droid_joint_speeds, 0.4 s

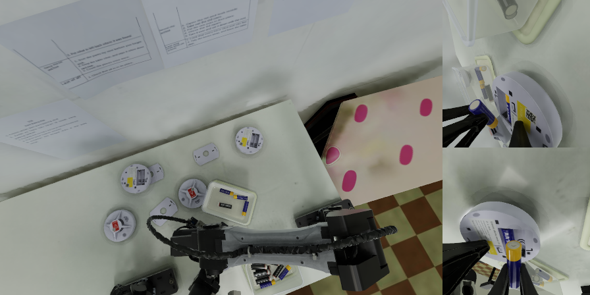R joints 76 112 83 -65 -17 38, 38 35 73, -30 0 -95, 57 -80 -18, 13. L joints -117 68 19 -16 -43 35, 10 74 49, 48 -57 -66, -40 53 -75, 0. Camera 155 -6 746, 26 -8 -96, -34 -94 -1

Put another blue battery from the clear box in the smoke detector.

[-0.01, 0.03, -0.01, 0.00, -0.04, -0.04, 1.00, 0.00, -0.02, 0.00, 0.00, 0.01, 0.02, 1.00]
